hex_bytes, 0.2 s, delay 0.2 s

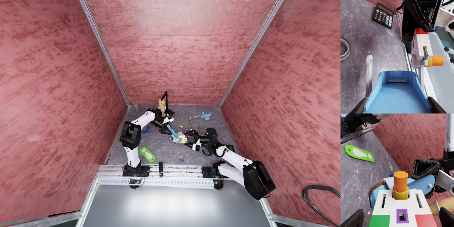R 127 675 314, -99 12 8, -6 -85 53, 87. L 15 682 385, 83 39 -39, -14 -53 -84, 68. Camera 873, 1 77 64, 100 -1 0

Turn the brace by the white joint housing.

8017FA80C8008008001C2800800800800800800B5F
